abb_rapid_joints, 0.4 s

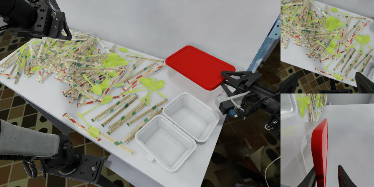R joints 6 90 16 64 -44 -96, 324 -157 144, 63 76 -12, 9 8 99, 36. L joints 12 76 99 -84 6 12, 272 349 325, 48 -1 -88, -2 -100 0, 94. Camera -82 -5 583, 57 20 -80, 20 -97 -10
T_ROB_R: MoveAbsJ [6.2,90.1,16.2,64.5,-43.6,-95.6], vmax, fine, tool0;
T_ROB_R: g_MoveTo 36.0;
T_ROB_L: MoveAbsJ [12.2,76.4,98.8,-84.4,6.3,11.5], vmax, fine, tool0;
T_ROB_L: g_MoveTo 94.0;

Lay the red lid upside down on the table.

T_ROB_R: MoveAbsJ [6.2,89.3,17.8,63.7,-41.5,-94.4], vmax, fine, tool0;
T_ROB_R: g_MoveTo 0.0;
